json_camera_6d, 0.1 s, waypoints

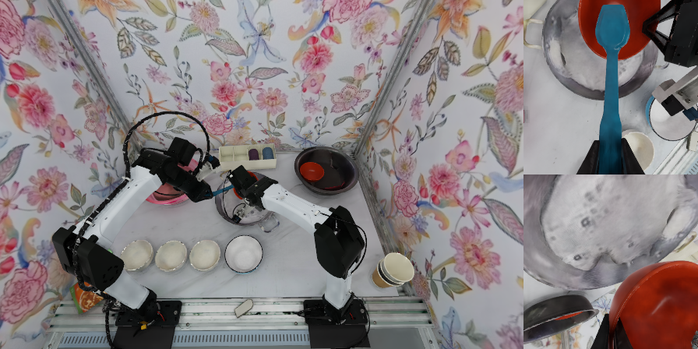R -25 77 865, 1 5 100, -79 -62 4, 6. L -184 68 774, 40 41 82, 67 48 -57, 19. Camera 872, 0 -64 -77
{"right": {"position": [-0.025, 0.077, 0.865], "rotation": [-0.618, 0.786, -0.036, -0.786, -0.616, 0.038], "gripper": 0.006}, "left": {"position": [-0.184, 0.068, 0.774], "rotation": [0.625, -0.776, 0.080, 0.668, 0.479, -0.569], "gripper": 0.019}}

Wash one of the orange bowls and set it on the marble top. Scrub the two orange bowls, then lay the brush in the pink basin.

{"right": {"position": [-0.024, 0.080, 0.867], "rotation": [-0.623, 0.781, -0.034, -0.782, -0.622, 0.047], "gripper": 0.000}, "left": {"position": [-0.183, 0.068, 0.774], "rotation": [0.623, -0.778, 0.075, 0.667, 0.479, -0.570], "gripper": 0.000}}
